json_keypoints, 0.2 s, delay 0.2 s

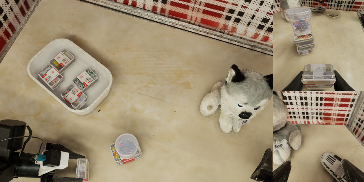R 381 -303 113, 98 -3 -21, -2 -100 4, 90. L 203 175 61, 30 -89 -35, -94 -33 3, 49. Camera 150 -1 782, 39 14 -91, 33 -94 0
{"right": {"points": [263.9, -299.5, 138.6, 382.2, -247.8, 110.8, 379.9, -358.1, 115.1]}, "left": {"points": [167.6, 281.6, 103.7, 170.9, 163.8, 62.4, 235.8, 186.3, 60.6]}}

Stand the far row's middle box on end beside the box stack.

{"right": {"points": [263.9, -299.5, 138.7, 382.2, -247.7, 111.0, 380.0, -358.0, 115.3]}, "left": {"points": [169.9, 280.8, 107.0, 177.3, 163.0, 70.6, 232.7, 181.3, 69.5]}}
